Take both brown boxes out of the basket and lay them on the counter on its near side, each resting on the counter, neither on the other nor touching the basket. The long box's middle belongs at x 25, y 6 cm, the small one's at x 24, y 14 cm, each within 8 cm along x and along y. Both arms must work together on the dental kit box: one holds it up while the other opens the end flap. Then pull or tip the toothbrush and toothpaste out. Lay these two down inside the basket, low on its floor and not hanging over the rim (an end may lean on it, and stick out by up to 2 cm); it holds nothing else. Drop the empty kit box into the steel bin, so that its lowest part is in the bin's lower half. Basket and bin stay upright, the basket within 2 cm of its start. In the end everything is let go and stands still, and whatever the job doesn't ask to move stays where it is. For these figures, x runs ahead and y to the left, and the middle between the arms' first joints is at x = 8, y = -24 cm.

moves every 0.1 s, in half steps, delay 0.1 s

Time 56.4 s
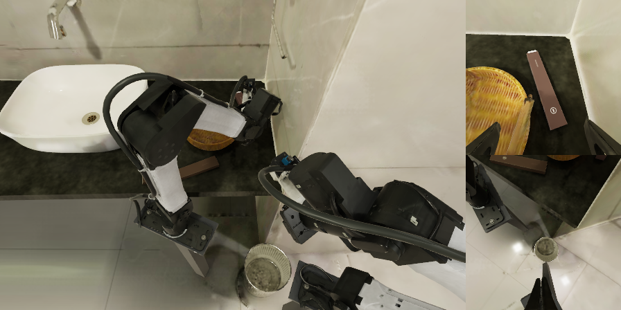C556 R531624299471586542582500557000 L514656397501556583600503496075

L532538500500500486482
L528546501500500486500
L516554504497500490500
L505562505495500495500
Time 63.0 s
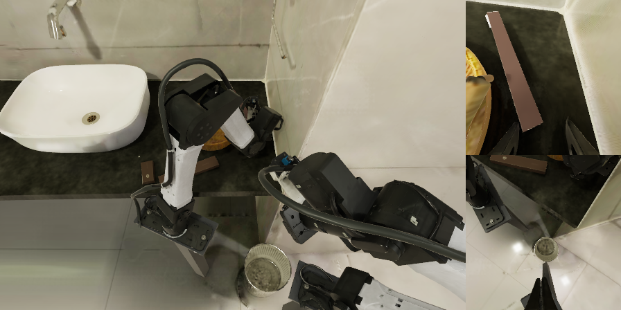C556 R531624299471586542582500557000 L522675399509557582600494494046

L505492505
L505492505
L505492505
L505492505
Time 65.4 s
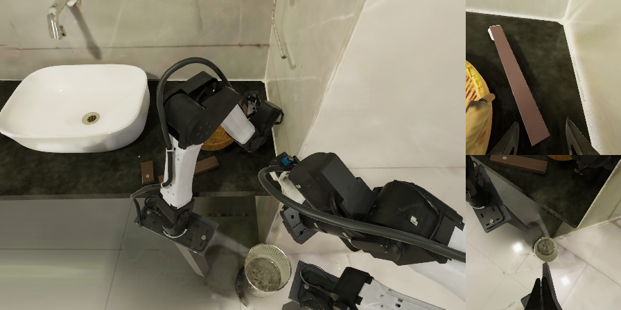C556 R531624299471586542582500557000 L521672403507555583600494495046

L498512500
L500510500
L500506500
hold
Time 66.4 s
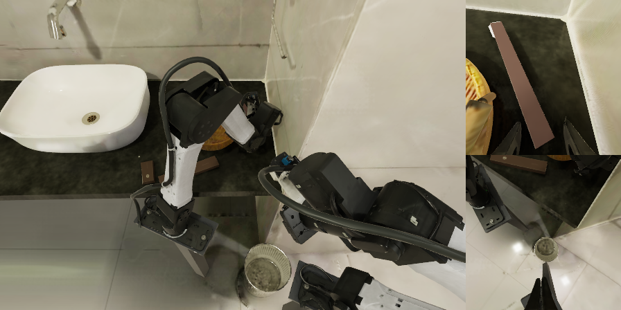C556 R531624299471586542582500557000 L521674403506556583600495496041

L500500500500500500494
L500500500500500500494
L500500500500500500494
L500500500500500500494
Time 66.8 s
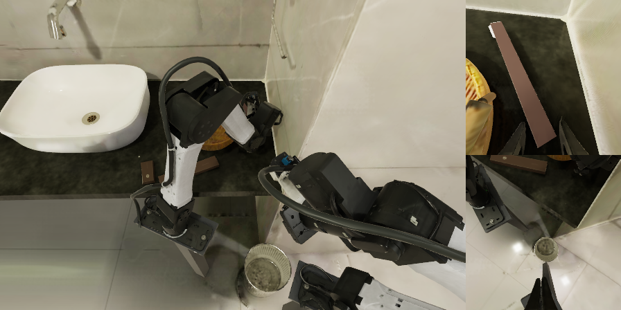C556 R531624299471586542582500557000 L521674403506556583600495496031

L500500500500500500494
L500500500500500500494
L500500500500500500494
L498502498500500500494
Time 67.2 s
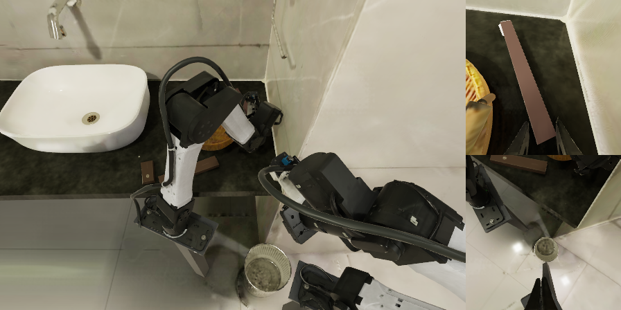C556 R531624299471586542582500557000 L521673404507556583600495496025

L498502498500500500494
L498502498498500500494
L498502498498500500495
L498502498498500500507
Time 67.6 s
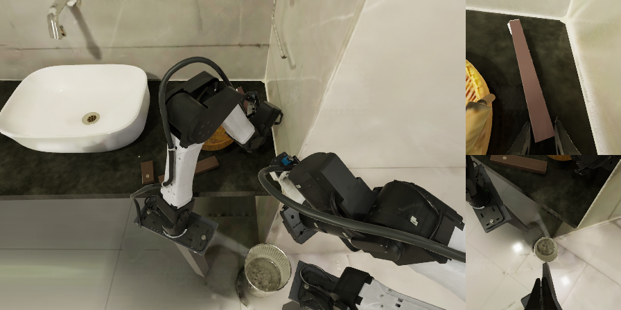C556 R531624299471586542582500557000 L521673404507556583600495496023

L498500484
L496500467
L493500447500502500500
L485500430500504502500
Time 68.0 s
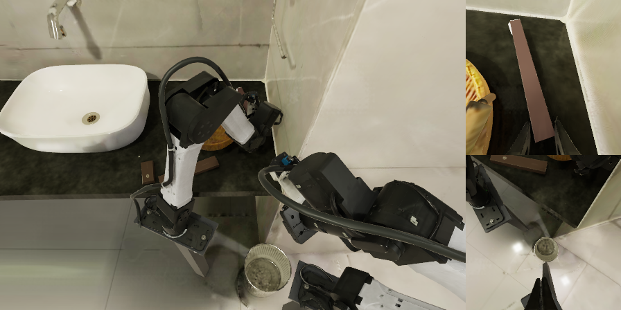C556 R531624299471586542582500557000 L521673403507556583600495495023

L482500415500510504500
L479498409500514504500
L477498406501516504500
L479498407501518506500
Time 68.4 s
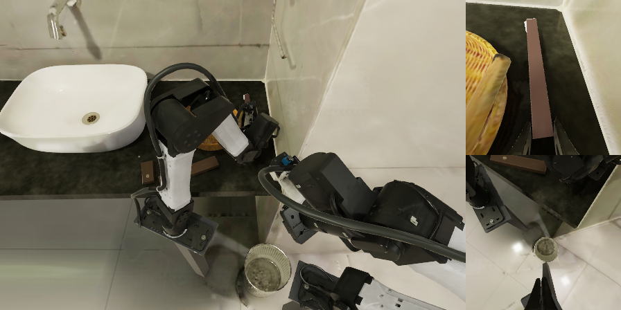C556 R531624299471586542582500557000 L518674390511556582599496489022

L479498407501518506500
L479496407501518508507
L478496419503516506500
L478494433503512506500
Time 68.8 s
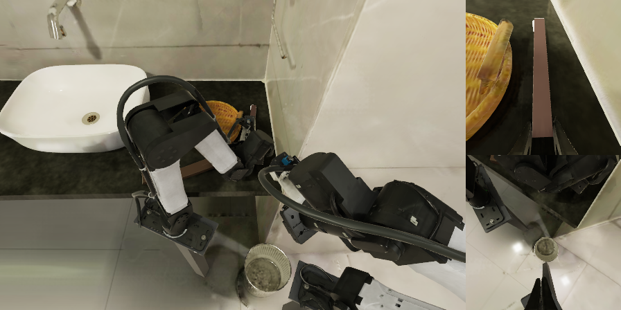C556 R531624299471586542582500557000 L516674373520557580597499476020

L481496459503506504500
L486494480
L487496490
L489494493
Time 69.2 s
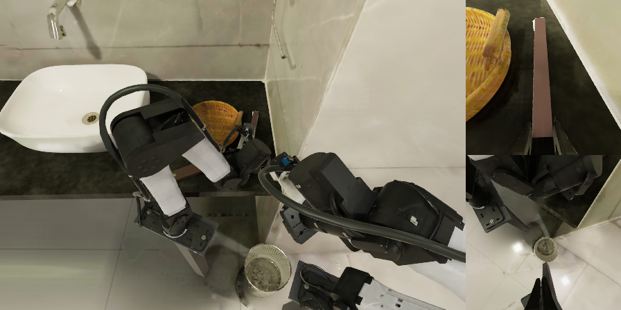C556 R531624299471586542582500557000 L515674369522557579596500473020

L489494493
L489494493
L493494495
L494498497
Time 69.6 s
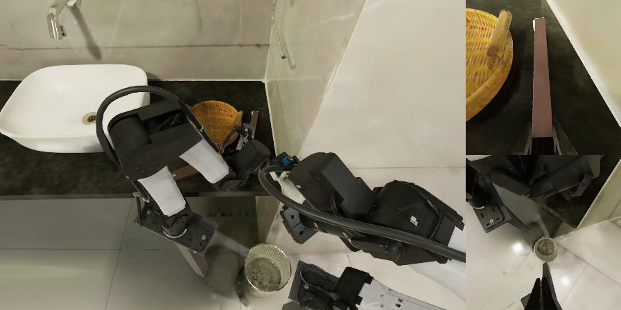C556 R531624299471586542582500557000 L514673368522557580596501473020

L496500500
hold
hold
hold
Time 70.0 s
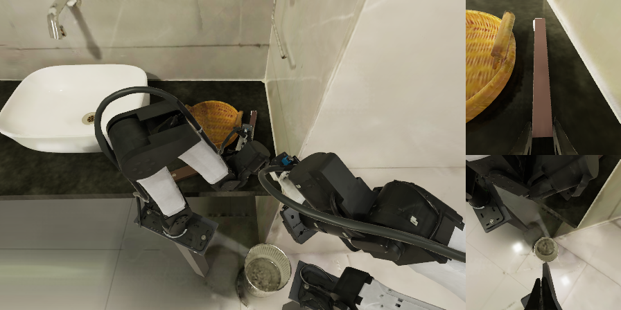C556 R531624299471586542582500557000 L513673368521556580596502474020

hold
L500502500498500500524
L500502500498500500524
L502504512479500505512
L505506527462498511500
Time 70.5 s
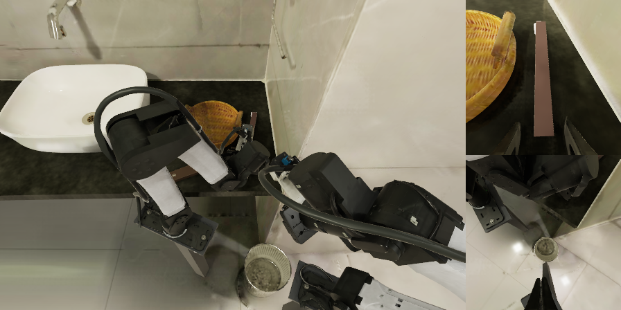C556 R531624299471586542582500557000 L511675367517561577596506474043

L527490542455498505500
L544480548454500496500
L541490543452502496500
L536502537450502498500
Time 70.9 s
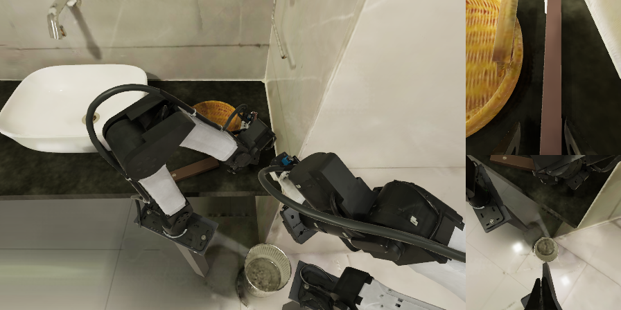C556 R531624299471586542582500557000 L511674373508578562597509477044

L533504524466504496500
L532502516483508492500
L525502507491508493500
L515504506495506495500
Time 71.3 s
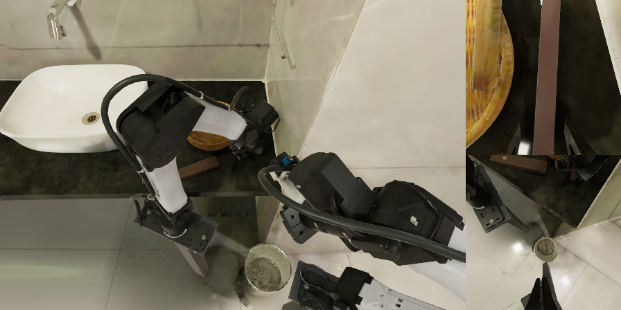C556 R531624299471586542582500557000 L513674375508587549597505476044

L515502508496504498500
L513502510
L511500507
L505500505
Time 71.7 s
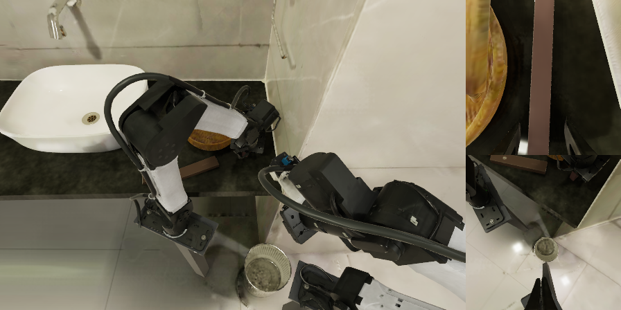C556 R531624299471586542582500557000 L515674376509588547597504475044

hold
hold
hold
hold
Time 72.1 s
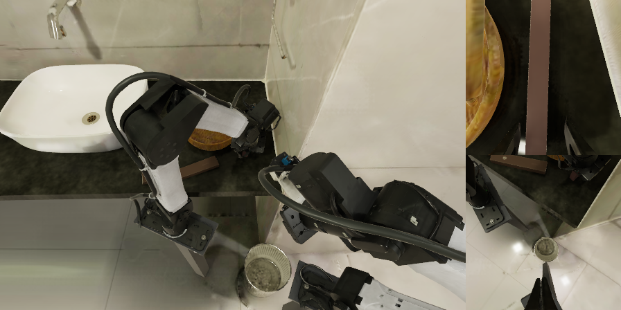C556 R531624299471586542582500557000 L515674376510588547597503474044

hold
L500498500500500500463
L500498500500500500463
L500500500500500500485
L500500500500500500491
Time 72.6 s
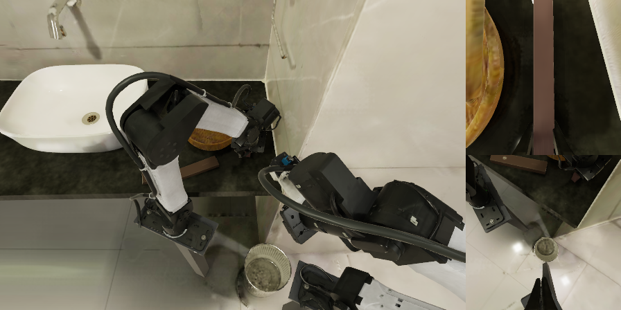C556 R531624299471586542582500557000 L515674376510588547597503474017

L500500500500500500491
L500500500500500500491
L498482500
L494462497500502500490
L487428490502510498490
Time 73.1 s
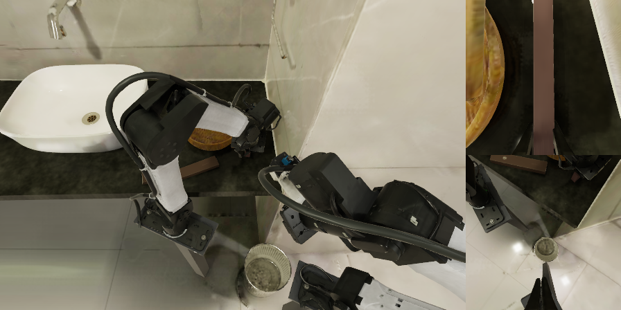C556 R531624299471586542582500557000 L515673376508589546597504474017

L482396486505520495490
L480386485513530496490
L480394485518538500490
L466432480525546513490
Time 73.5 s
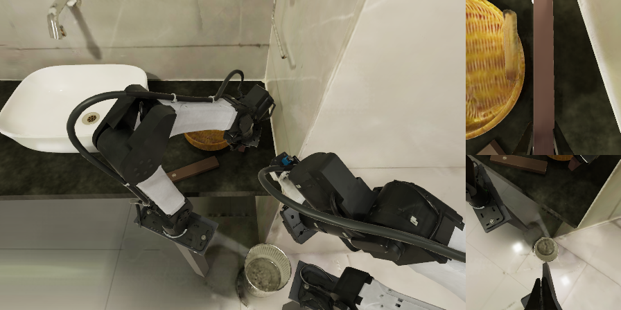C556 R531624299471586542582500557000 L510660373512588545594505466017

L454460478530554522490
R490506533496506498500 L439490470535558530490
R478512566493514495500 L431504469537560539490
R468518597489520493500 L431506471539560541490
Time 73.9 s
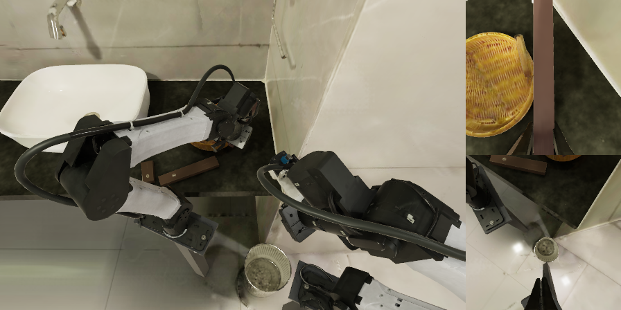C556 R529625302473587541584500555000 L501652369520580556579521443017

R462512610489522495500 L431506473541560543490
R461506616492522497500 L433508474541562543490
R461502618492524499500 L439510470541564543490
R461504620492526499500 L447510469539568543490
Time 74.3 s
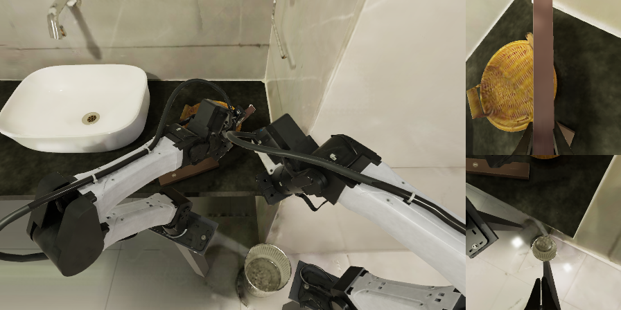C556 R522630321484592535590498544000 L487652366521570568557548433017

R461506622492528499500 L454510468539570543490
R461506618492530499500 L460514465537574543490
R462508614492532499500 L469520460535578543490
R463512606490532499500 L487516462532578536490
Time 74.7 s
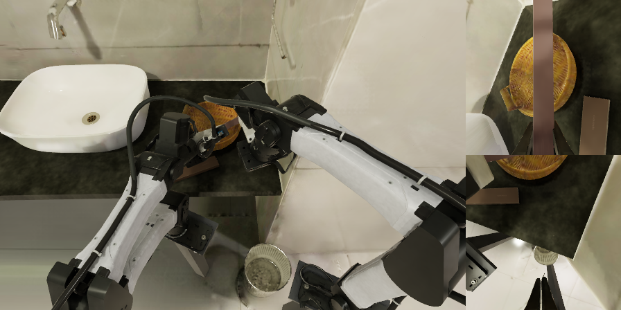C556 R514633339490595530594499533000 L472651363523561576530570435016

R463514604490534499500 L506508467533578530490
R461516600492536499500 L529504475526566517490
R462516598492538497500 L542502483519552508490
R469516585494534497500 L542508485510536501490
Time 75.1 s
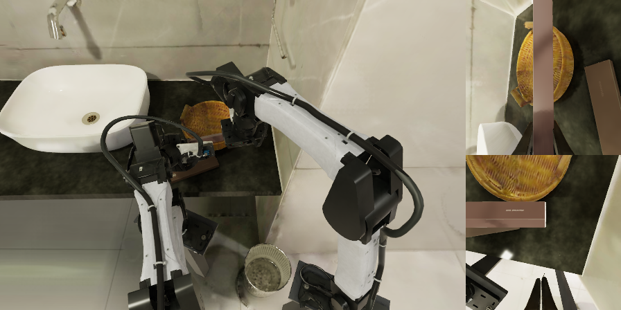C556 R505636354496597523598500520000 L469650361534556576502580440016

R476514576498530498500 L530516488502522496490
R494506550500522498500 L522518489499512494490
R504500533504516499500 L517520490497508494490
R513498522504512499500 L511514493497506496490
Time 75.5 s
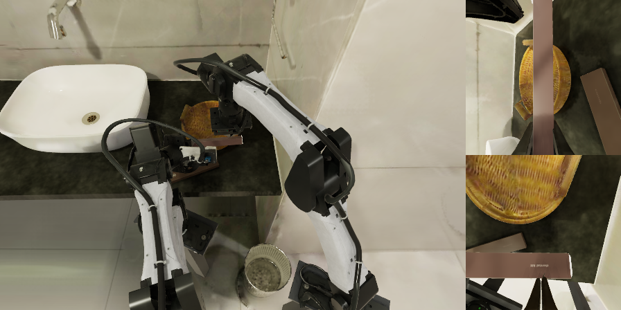C556 R500638361498598520599500511000 L471651360539555574498581441016

R516498518504510497500 L506506497
R516500516502508496500 L504502497
R516500516502508496500 L502504498
R514502514502506496500
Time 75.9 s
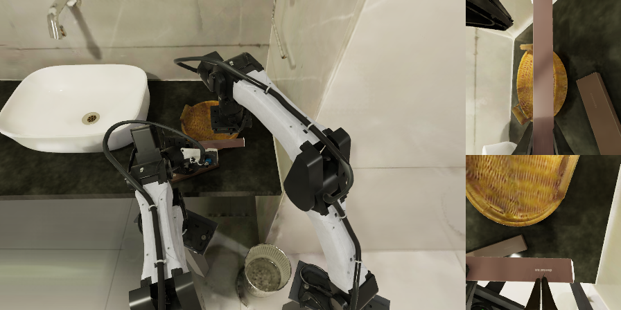C556 R500638362498598521600501509000 L473652359542554573498581441016

R509506507
R504504502
hold
hold
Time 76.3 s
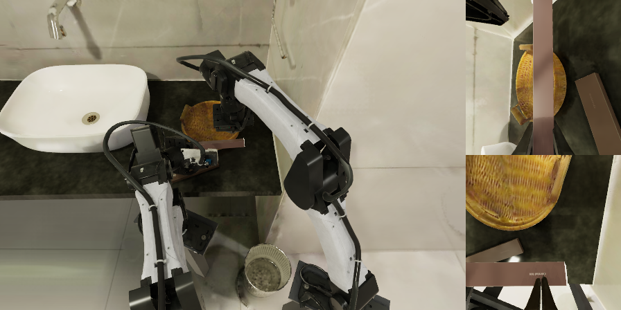C556 R502638363500597522600499506000 L473652359542555572498580441016

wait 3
R502520496
R507538493
R517542480
R521518474
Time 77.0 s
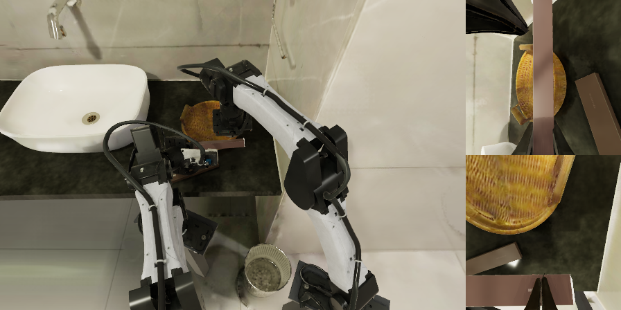C556 R501647364501598521600498506000 L473653359542556572498579439016

R529492475 L500490504
R535494476 L500490504
R539498481 L500490504
R540498483 L500490504
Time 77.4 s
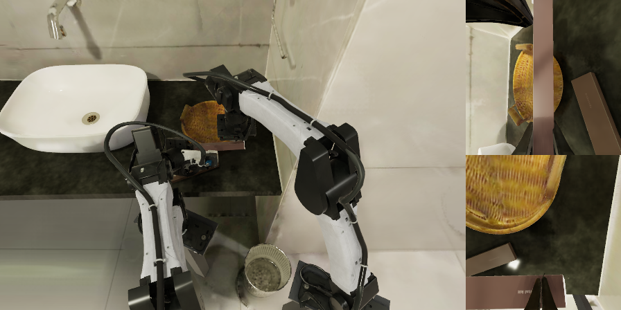C556 R504647363499597524600500505000 L473654359542556571497579439016

R542498483496496498500 L498490504
R542498483494494497500 L498490502
R539504479494494497500 L498490502
R535510474496492500500 L498490502
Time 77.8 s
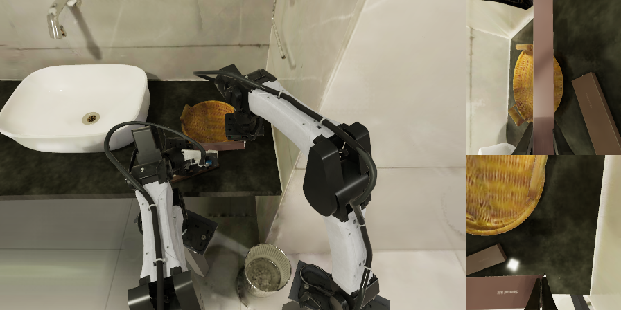C556 R510647363500597524600499503000 L473653359542556571497579439016

R526518467496492500500 L500490502
R514516467498492502500 L502494500
R503496476501492504500
R500480484503494506500
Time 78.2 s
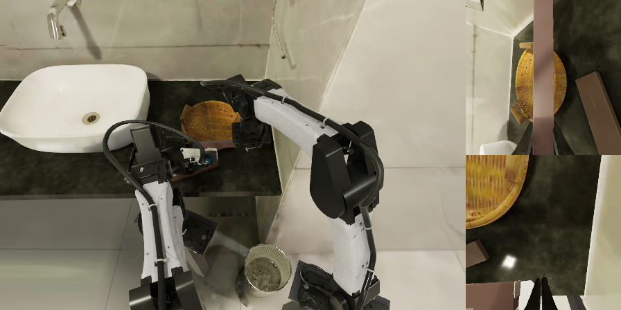C556 R514653360503598520600496504000 L472652359542555573499580440016

R496472487503494506500
R495474489503494506500
R495476489503494506500
R495476489503494506500
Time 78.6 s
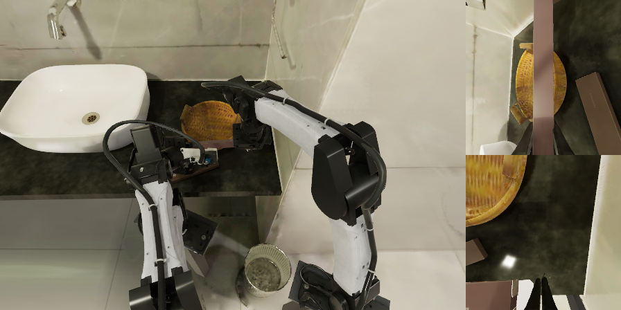C556 R515653360503598521600496504000 L472652359542555573499580440016

R495480491503494504500
R495490493
R499500496
R500506498
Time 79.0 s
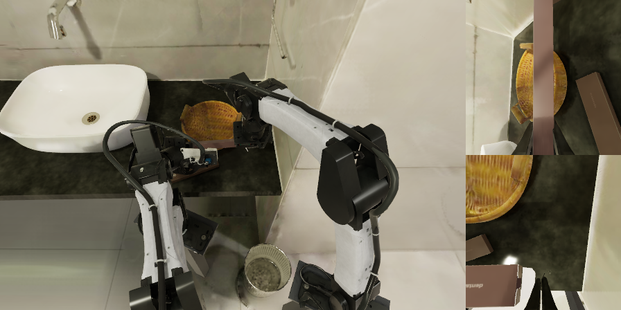C556 R515650359500597523600498506000 L472652359542555573499580440016

hold
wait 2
R503484494
R505466491
R506432470504496500500
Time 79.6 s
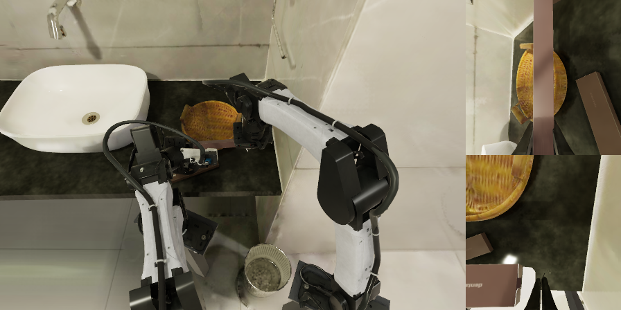C556 R515650357501598520600497506000 L472652359542555573498580441016

R503400460511490505500
R493388429525474509500 L498502502500496500490
R487404396533458508500 L494500503500492500490
R497436375528456505500 L481498510503470504490
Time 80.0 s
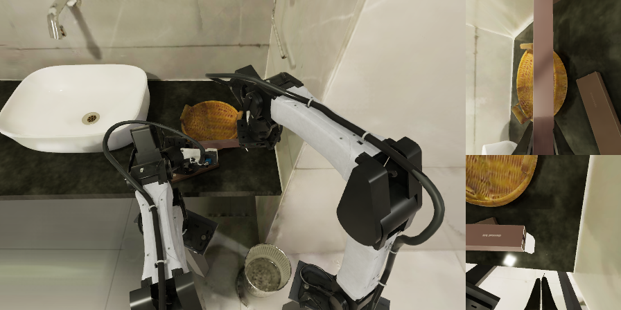C556 R516634346493595531599502517000 L473651359541554573498581441016

R516458373522460501500 L466498518503448506490
R537474380516468498500 L449502524503428506490
R545480383514472500500 L428514527498410504490
R548482387512476499500 L412514529499400506490
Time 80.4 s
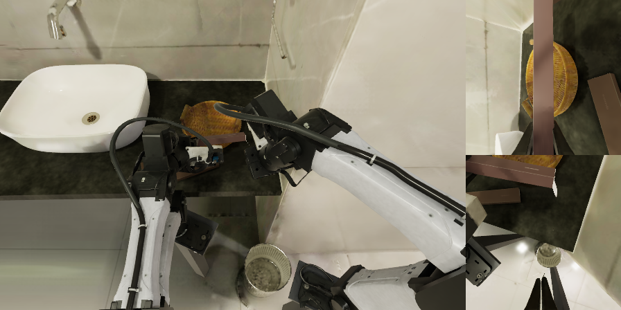C556 R520628326484591539594502534000 L474648361530551580500584446016

R550484387510478499500 L402506530505394509490
R561486399508486499500 L399508532507394511490
R571486414506496497500 L402504528508398515490
R588486442504512497500 L423506533509414521490
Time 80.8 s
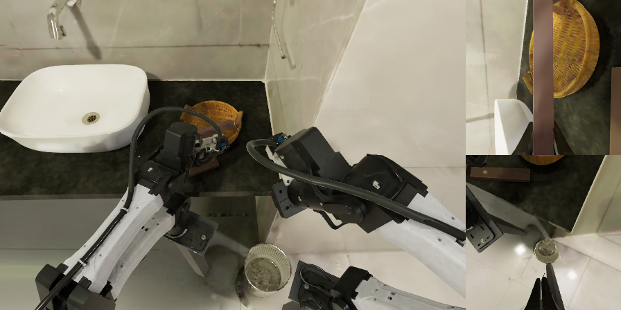C556 R532623305476587543589502545000 L466651365491553584517584448016

R599486464501524494500 L447504540509432527490
R618484488499540494500 L476502547506454531490
R627482502497546494500 L498500552502472534490
R625474503497546496500 L508484549498484534490
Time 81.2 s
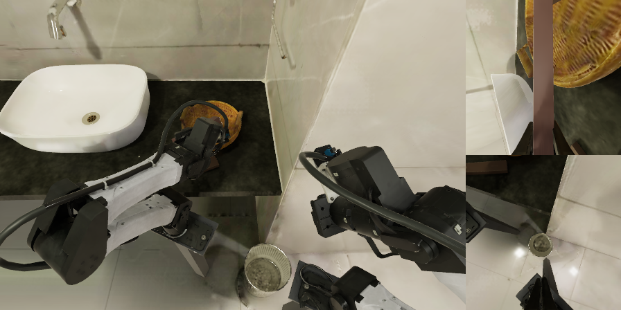C556 R552621299489587547597500523000 L464656372464553577513584448016

R619464499498540498500 L509474543492490535490
R614458492502534500500 L507456537490494533490
R611460486504528500500 L508452531488496533490
R607462483504524500500 L508452529486498533490
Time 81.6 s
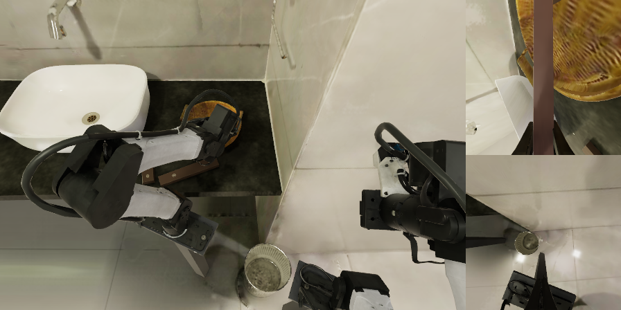C556 R575618296508588546599499485000 L467653378455555570501579439016

R607462485504520500500 L508452529486498533490
R608464487504518500500 L505460525488498529490
R609464485504520500500 L503466521493500523490
R584470492504512499500 L498476514500498518490
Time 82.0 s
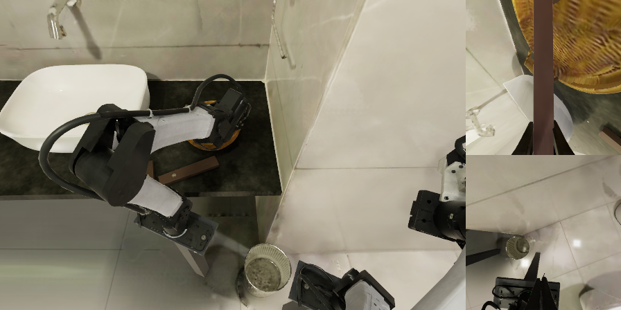C556 R592614292517589543593500464000 L468648381449557565492572431016

R561474495504508499500 L497480510504498513490
R532478502 L485476492507498511490
R519478506 L475468477507498509490
R509482509 L464462463509496507490
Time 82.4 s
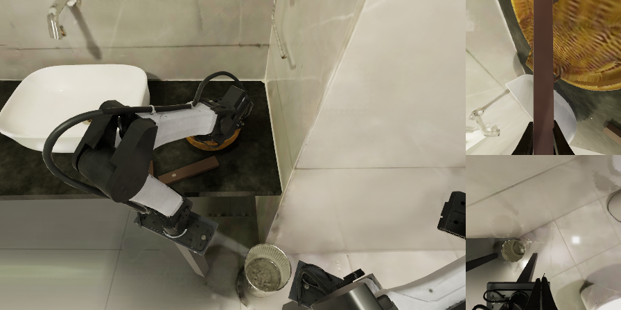C556 R601613289520589542591499458000 L468646380448557564489570429016

R509484509 L461464459509496507490
R509484509 L459480455507496507490
R509484509 L459488455507496505490
R505490507 L457500454508494503490
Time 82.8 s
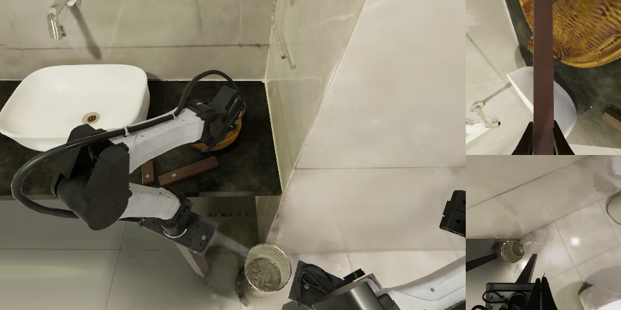C556 R601611290520588543591499459000 L463641373450556566490572431016

R502494502 L457508454510492501490
R502496500 L459516455510492499490
L459518455510492497490
L471512470508492499490
